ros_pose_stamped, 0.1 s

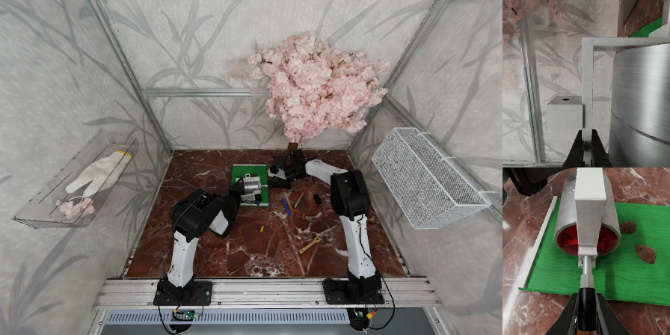R 447 -44 57, -5 81 -58, 100 7 1, 15. L 432 106 114, 97 -24 0, 0 0 -100, 8. Camera -54 58 797, 64 0 -77, -1 -100 0
right_pose: {position: {x: 0.4467, y: -0.0436, z: 0.0574}, orientation: {x: -0.604, y: -0.653, z: -0.316, w: 0.330}}
right_gripper: {position: 0.0153}
left_pose: {position: {x: 0.4322, y: 0.1058, z: 0.1139}, orientation: {x: -0.438, y: 0.555, z: -0.557, w: 0.437}}
left_gripper: {position: 0.0078}

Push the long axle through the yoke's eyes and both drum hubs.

right_pose: {position: {x: 0.4468, y: -0.0387, z: 0.0574}, orientation: {x: -0.604, y: -0.653, z: -0.317, w: 0.331}}
right_gripper: {position: 0.0000}
left_pose: {position: {x: 0.4322, y: 0.1058, z: 0.1139}, orientation: {x: -0.438, y: 0.555, z: -0.556, w: 0.436}}
left_gripper: {position: 0.0000}
